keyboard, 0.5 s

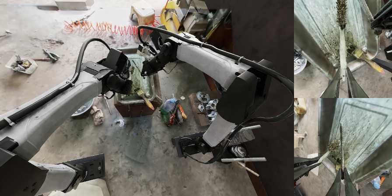R 30 483 308, -51 86 -1, 69 42 59, 6. L -54 501 229, 27 93 26, 94 -19 -29, 13. Camera 598, 10 94 34, 99 -10 0

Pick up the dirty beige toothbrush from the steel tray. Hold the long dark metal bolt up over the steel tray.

R> f16 w18 i3 e19 l3 x6 L> a7 f18 w25 i8 q16 j1 x13
